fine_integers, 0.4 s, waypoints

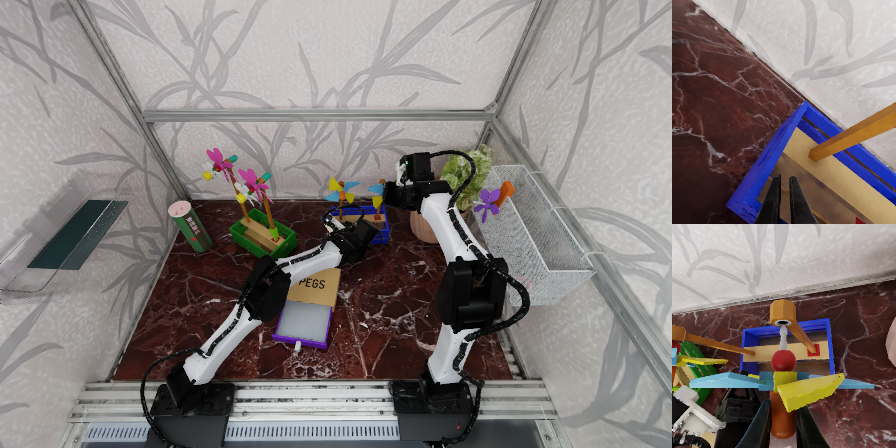R 496 -222 256, 65 28 -71, 3 -94 -34, 17. L 511 -67 93, 87 28 -41, 46 -76 46, 4. Camera -134 -61 878, 65 0 -76, -1 -100 0
49562,-22171,25566,-26225,1271,-9737,1728,51126,-6729,9347,23176,10358,16391,420

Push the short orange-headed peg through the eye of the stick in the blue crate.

50098,-22023,25695,-26209,1223,-9741,0,50542,-6625,6408,24265,9951,15792,432
